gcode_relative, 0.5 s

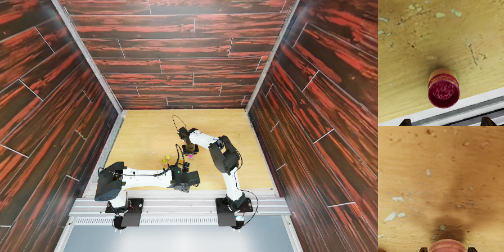R 308 -64 30, 1 1 -100, 17 -99 -1, 31. L 99 -16 65, 19 -5 -98, -31 -95 -1, 56. Camera -112 -56 884, 62 0 -79, 0 -100 0

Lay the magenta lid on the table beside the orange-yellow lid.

T1 G91 G1 X0.0 Y0.2 Z0.2 A0.0 B0.0 C-0.2 S18.0
T2 G91 G1 X0.8 Y-0.3 Z0.1 A0.0 B0.0 C0.0 S56.5
